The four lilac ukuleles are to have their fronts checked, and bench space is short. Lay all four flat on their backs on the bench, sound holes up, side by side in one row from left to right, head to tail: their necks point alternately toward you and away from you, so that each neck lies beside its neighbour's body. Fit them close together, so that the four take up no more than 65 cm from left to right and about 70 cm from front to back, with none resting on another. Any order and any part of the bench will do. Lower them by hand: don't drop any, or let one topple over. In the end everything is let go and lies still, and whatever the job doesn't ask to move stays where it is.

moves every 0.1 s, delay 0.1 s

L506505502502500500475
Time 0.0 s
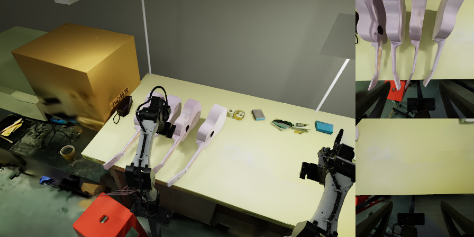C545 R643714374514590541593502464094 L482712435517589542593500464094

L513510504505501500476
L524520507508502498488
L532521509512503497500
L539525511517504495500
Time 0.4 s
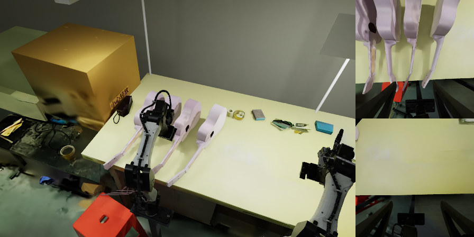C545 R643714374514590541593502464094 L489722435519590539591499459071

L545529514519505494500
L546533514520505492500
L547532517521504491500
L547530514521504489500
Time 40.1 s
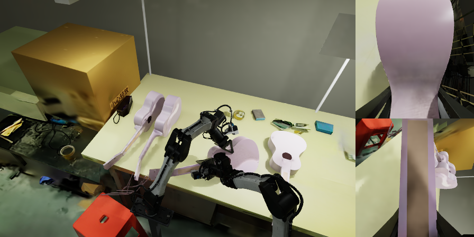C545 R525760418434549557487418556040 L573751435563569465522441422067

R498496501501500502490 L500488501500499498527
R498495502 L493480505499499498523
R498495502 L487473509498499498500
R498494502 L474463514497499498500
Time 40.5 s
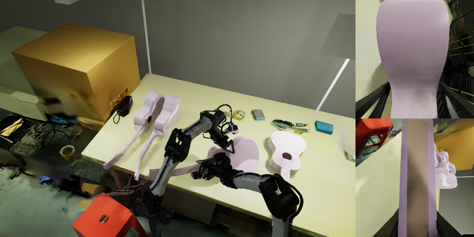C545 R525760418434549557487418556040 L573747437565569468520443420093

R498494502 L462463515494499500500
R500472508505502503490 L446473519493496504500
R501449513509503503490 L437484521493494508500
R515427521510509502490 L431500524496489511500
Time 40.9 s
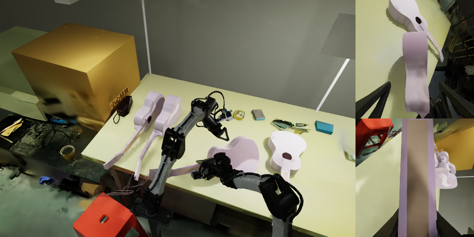C545 R526760418434550557487418556040 L562733447568569475522449417093

R527404529512514502490 L430507529501486511500
R549401535510522500490 L429508530504481511500
R566413536505528498490 L429496532510478509500
R577443528497531496490 L431487537516476508500
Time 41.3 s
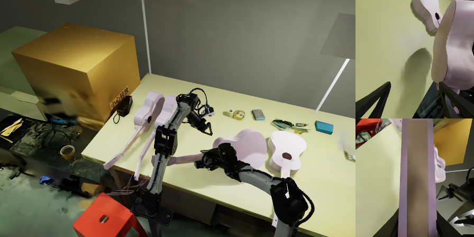C545 R535736426442545568496416553040 L536737459562577489543454423093

R581469520490532495490 L433487542517475507500
R581483513487532496490 L433491545517474507500
R580483509486531497490 L433495547515473507500
R580481509488531500490 L431493546515473507500
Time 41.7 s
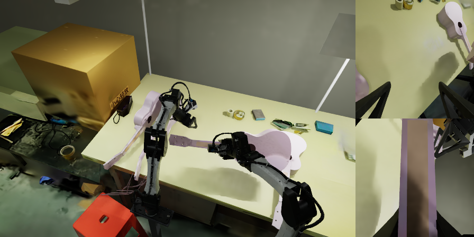C545 R559733432466559574511425565040 L514734472555582518565473429093

R580479511489531501490 L430486545516473507500
R579487512488530504490 L429482541517473506500
R577495513487529505490 L427479539518473506500
R573508514486528508490 L433485537517475506500
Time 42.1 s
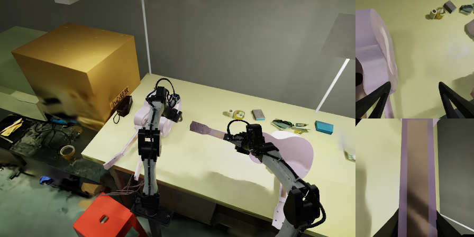C545 R580727436483565574532432566040 L494732484542581540580487442093

R571520514484527509490 L439489537516476505500
R570525511484526511490 L458507537511481504500
R570523509486526512490 L473521537507485502500
R570520506488526513490 L486521529503490500500
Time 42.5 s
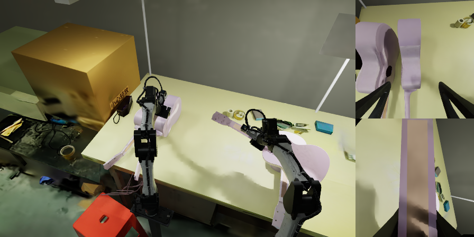C545 R607731442498574567560447560040 L476730494526576560591501459093

R569520504489526513490 L492525521500493499500
R569522500490526513490 L499524508496497498500
R569525497490527513490 L505519500495500498500
R568526492490527514490 L505516499496500498500
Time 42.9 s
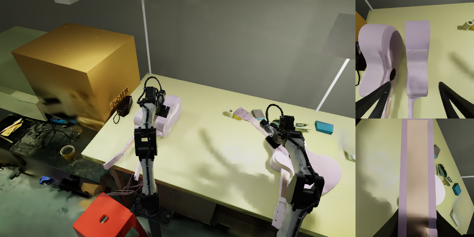C545 R631736444506579561581460544040 L475734498524576561592502461093

R568526490491528515490 L504516500495500498500
R566526485492528515490 L502516500495499498500
R565527481492528516490 L502516500496499498500
R563529477492528516490 L502516500496499498500
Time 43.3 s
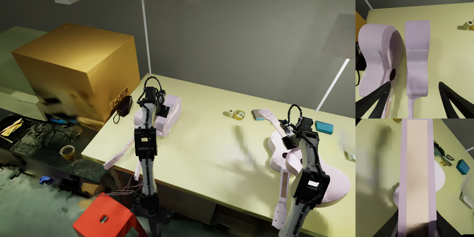C545 R655741441513583554594473519040 L475734498524576561592502461093

R561531475493528517490 L501516500496499498500
R558535472494528517490 L502516500495499498500
R555537470494529518490 L502516500496499498500
R552547472495528518490 L502516500496499498500
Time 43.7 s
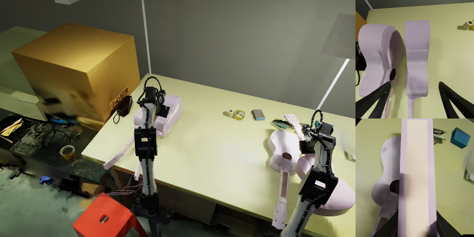C545 R674747435517586548599484494040 L475734498524576561592502461093

R550554475497528517490 L502516500495499498500
R535562482497522515490 L502516500496499498500
R522566491499517512490 L502516500496499498500
R506564497498511509490 L501516500496499498500
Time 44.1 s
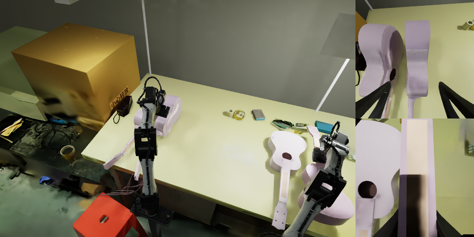C545 R692760427518589542595496468040 L475734498524576561592502461093

R495561501498506507490 L502516500496499498500
R493550503499504505490 L502516500496499498500
R492542504499502504490 L502516500496499498500
R491535504499502503490 L502516500495499498500
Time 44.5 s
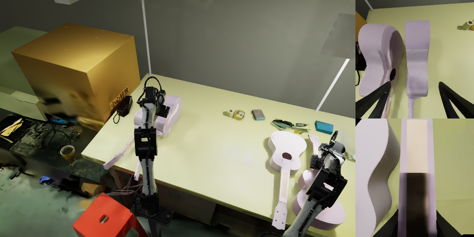C545 R693774426518590541593499462040 L475734498524576561592502461093

R490533503498501504490 L501516500496499498500
R489533501497501504490 L501515500496499498500
R491532501497501505490 L502514500496499498500
R491531500497501505490 L502512500496499498500
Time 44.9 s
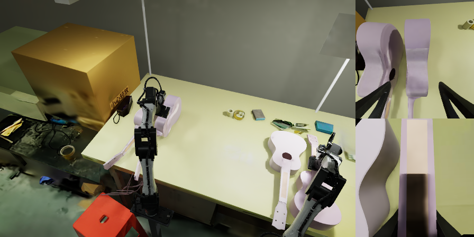C545 R693778427519588543593499462040 L475734498524576560592502461093

R491531499497501505490 L502512500496499498500
R490530498496500506490 L502512500496499498500
R489529499496500506490 L501512500496499498500
R490521499497500505490 L502512500496499498500
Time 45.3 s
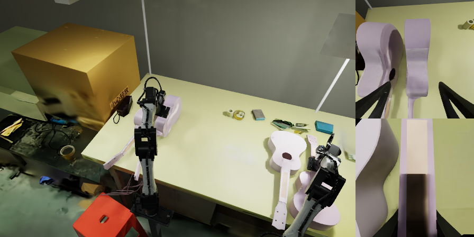C545 R693780428519588543593498462040 L475735498524577560592502461093

R491514500497499503490 L501510500497499498500
R491514500497499503490 L502508499498499498500
R491515500497499503490 L502507499498499498500
R491515500497499504490 L502506499498499498500
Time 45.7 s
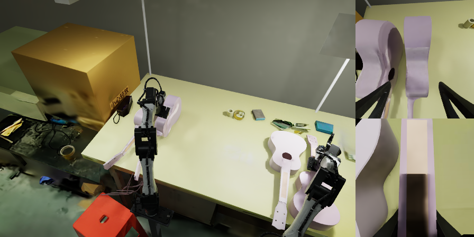C545 R693780428519588543593498462040 L475736498524577559592501461093

R491515500497499504490 L501505500
R491514500497499503490 L501505500
R491514500497499503490 L501505500
R491515500497499504490 L502505500
R491515500497499504490 L501505500
R491514500497499504490 L502505500
R491515500497499504490 L502505500
R491514500497499504490 L502505500
R491515500497499504490 L502505500
R491514500497499504490 L502505500
R496505500499500501523 L505513506499500498500
R502496500501500499523 L508521513
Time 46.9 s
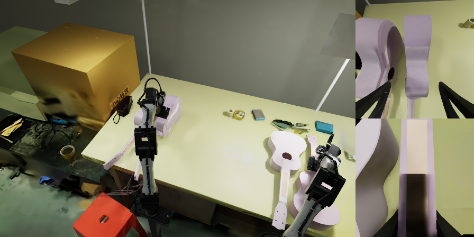C545 R693780428519588543593498462041 L475737498524577559592501461093

R501482498501500499520 L513531522500501498500
R501469496502500499500 L516537529
R498452492 L516536532
R496438489 L514530534504500500500
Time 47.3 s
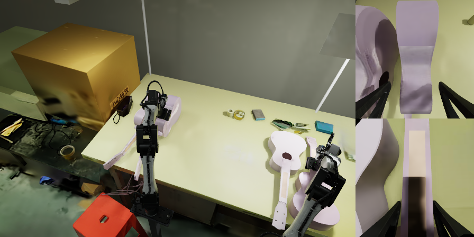C545 R693777427519588544593498462062 L479750503525580555592498460093

R495426486 L511520532506499500500
R494423482501499499500 L509509532508498501500
R493437481499499502500 L506498529508498501500
R491453482496499504500 L505500524507498501500
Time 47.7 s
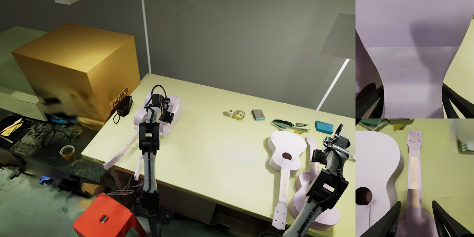C545 R694752426524584548592496462062 L481757509526579556592498460093

R490473485494499506527 L503502517504498501500
R489488486493499508527 L502504512503499501500
R488504490493499508514 L499499505502499501460
R489515494493500507500 L497493500501500501460
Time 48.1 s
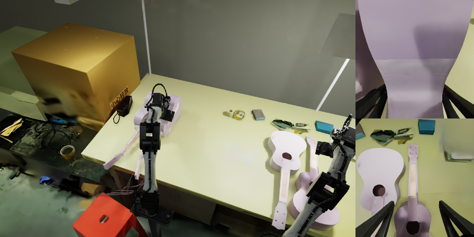C545 R693738425525583550592495462088 L482756511526577558592499461084

R491524496493500507500 L496493499501500501460
R500500500500500500500 L500500500500500500460
R500500500 L500500500500500500460
L500500500500500500460
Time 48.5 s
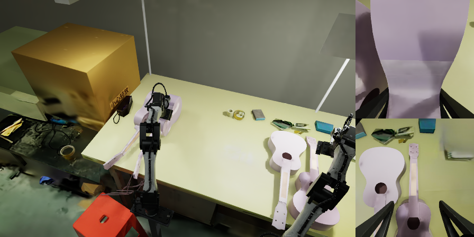C545 R692738424524584548592495462088 L482755512525577559593499462067

hold
hold
hold
hold
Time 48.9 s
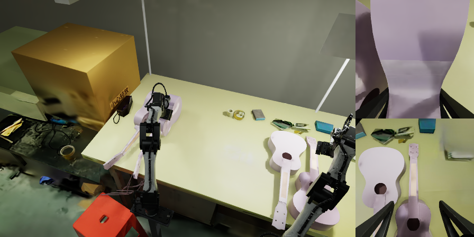C545 R693738424524584548592495462088 L482755512525577559593499462067

R499498499
R499496500
R500497500
R500498500
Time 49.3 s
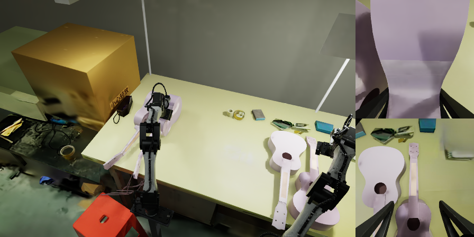C545 R692739424524584548592495462088 L482755512525577559593499462067

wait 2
L501481502502501500490
L503462504505502499490
L505432502509504500490
L508403503515506501490
L514388489521513509490
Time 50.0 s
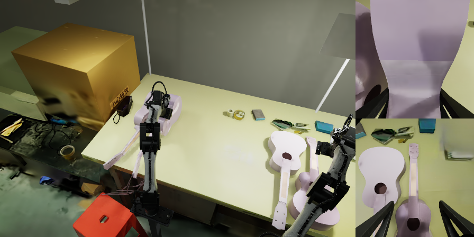C545 R692738424524584549592495462088 L482748511525578557592499462067

L520384471523520515490
L526403451520524520490
L529412443520526521490
L526425441521526520490
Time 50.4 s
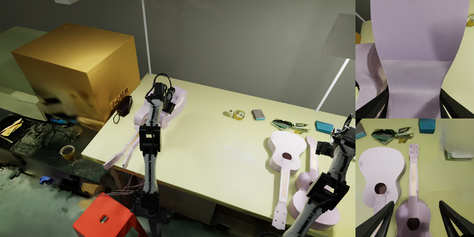C545 R692738424525584549592495462088 L487731503526576560584513447068

L522440441519525520490
L518452443518524520490
L517456445519524519490
L516456444520524518490
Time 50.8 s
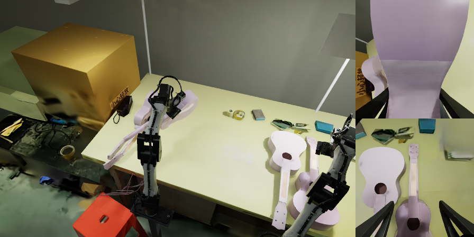C545 R692738424525584549592495462088 L496721484529575559563531429068

L516454443522525516490
L515452442524525515490
L514453442525525514490
L514456443525525513490
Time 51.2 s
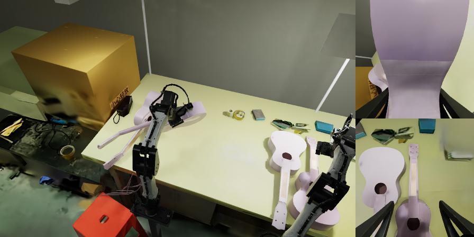C545 R692738424525584549592495462088 L502716463534574558534548419068

L513460444525524511490
L513465444524525510490
L513469445524525509490
L515473447524526507490
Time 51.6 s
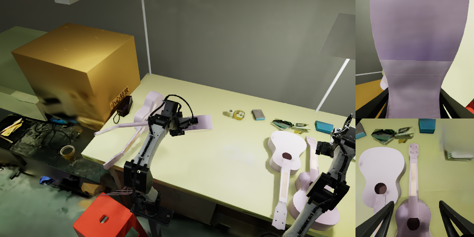C545 R692738424525584549592495462088 L507712444541570559506562422068

L517477448524528505490
L522483451523529502490
L528485454523531499490
R485503501498498504500 L535491460521533496490
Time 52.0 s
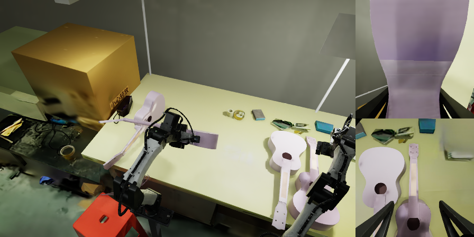C545 R692738424525584549592495462088 L512715426552568552479569431068

R471507501497495508500 L539493466521533493490
R452508503496492511500 L547496472520533490490
R437509503495490514500 L554496474518534487490
R425507505495488516500 L563495478517534482490
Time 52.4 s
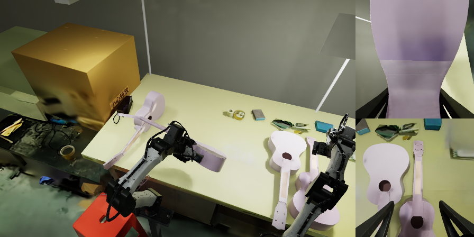C545 R683740425518586547595498468088 L523727413565567535457571444068

R419506505495487517500 L570494481516534479490
R417507504495487518500 L574491483515533475490
R416508502494487519500 L576485481515533472490
R417509501494487518500 L572476478516532468490
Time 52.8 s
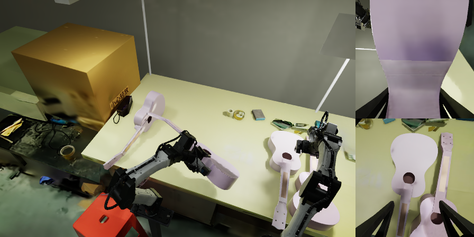C545 R659741428500589545598509482088 L541740406578562513448575459068

R418509500494487518500 L570469475516532465490
R418509500494487517500 L564467473516530464490
R419507500494487517500 L559467471515529464490
R420506501495488516500 L551472470514527466490
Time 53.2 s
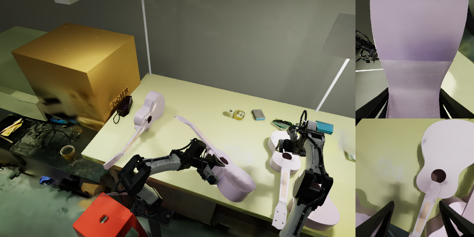C545 R638743430485590541598519495088 L556746399587549495452583472068

R420506501496488516500 L546476470513525467490
R421507502497488515500 L537481475511520471490
R423507505498489515500 L531485479510517475490
R423508508499489514500 L524485485508512479490
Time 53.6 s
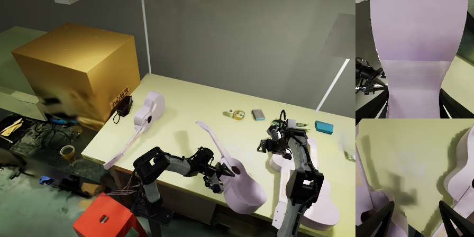C545 R610746431468588534595531510088 L569755390590536477460590483068

R423511508498489514500 L521486490507510482490
R429516507497490513500 L516487493506507485490
R435522505495492512500 L514488495504506488490
R446527503494494511500 L509491495503504491490
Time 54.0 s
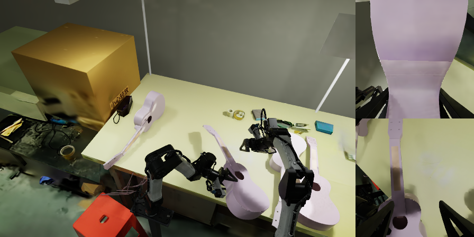C545 R590744433457585532590537522088 L572761389590534473462591485068

R454530502492495510500 L505495495502504494490
R470528502492497508500 L503495498501502496490
R483525503493498506500 L503496501501500498490
R496512503496500503500 L502500503501498501490
